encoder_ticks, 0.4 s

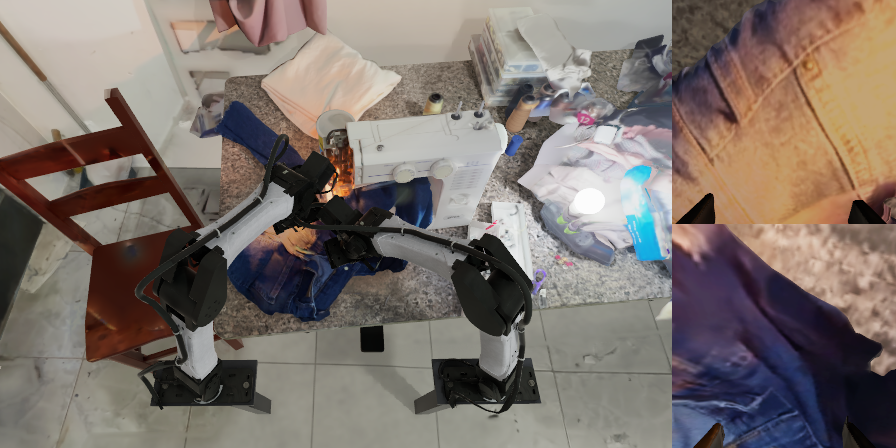R joints 48 112 80 -42 5 27, 294 1 50, 25 16 -95, 37 -93 -6, 65. L joints -34 111 91 -60 -15 -55, 363 121 102, 30 12 -95, 39 -92 1, 71. Camera -106 20 966, 46 0 -89, -1 -100 -1
2596,3319,2961,1569,2109,2351,65,1663,3310,3080,1371,1875,1417,71

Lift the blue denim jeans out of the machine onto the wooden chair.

2594,3332,2929,1573,2108,2355,0,1666,3323,3072,1372,1885,1419,0
